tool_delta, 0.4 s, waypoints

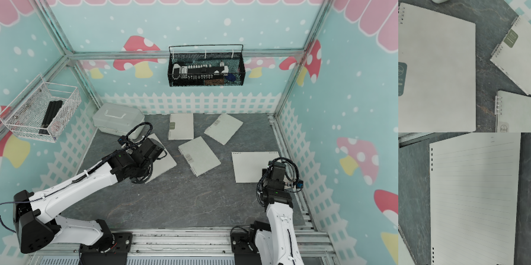R 312 755 370, 33 69 65, 0 69 -73, 45. L -230 656 427, -17 65 74, 72 -43 55, 75. Camera 882, 0 77 64, 100 1 0

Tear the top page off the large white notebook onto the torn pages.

R501496497502500500501 L498502500499500500501
